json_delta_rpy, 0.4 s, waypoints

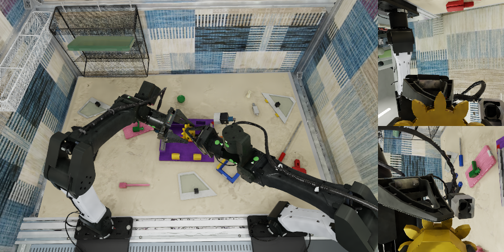R 262 -10 230, 57 77 -29, -4 -32 -94, 42. L 269 3 226, -30 -90 -31, 94 -34 7, 60. Camera -102 -11 898, 51 1 -86, -1 -100 -2

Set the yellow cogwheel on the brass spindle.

{"right": {"position": {"x": 0.0, "y": 0.0, "z": -1.1}, "grip": 0.00}, "left": {"position": {"x": 0.0, "y": -0.1, "z": -0.7}, "rotation": {"roll": 0.5, "pitch": 0.0, "yaw": 0.0}, "grip": 0.85}}
